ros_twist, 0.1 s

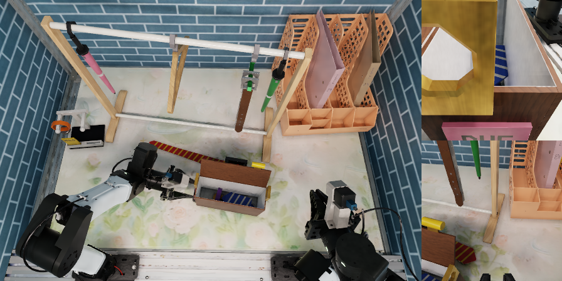R 174 -260 311, 90 13 -41, 14 -99 -1, 10. L 227 41 99, -17 -94 -30, -98 17 2, 43. Camera 53 -17 922, 38 0 -92, 1 -100 0

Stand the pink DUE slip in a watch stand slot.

right_twist: {linear: {x: 0.000, y: 0.000, z: 0.000}, angular: {x: 0.00, y: 0.00, z: 0.00}}
right_gripper: {position: 0.009}
left_twist: {linear: {x: -0.036, y: 0.065, z: 0.010}, angular: {x: -0.03, y: 0.08, z: -0.10}}
left_gripper: {position: 0.040}
